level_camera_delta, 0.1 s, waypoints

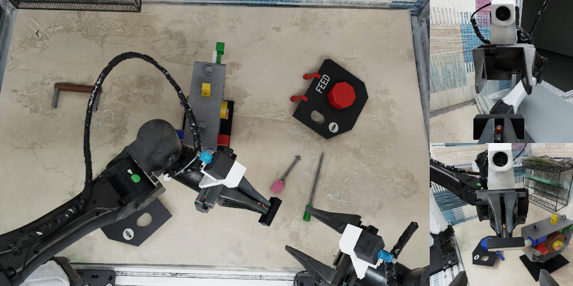R 142 639 61, -85 9 51, 52 4 85, 65. L 75 643 103, 88 -3 -48, -48 -3 -88, 6. Camera 1002, 1 95 30, 100 -1 0

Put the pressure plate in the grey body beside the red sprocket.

R497493497507496501501 L500489492501501495494
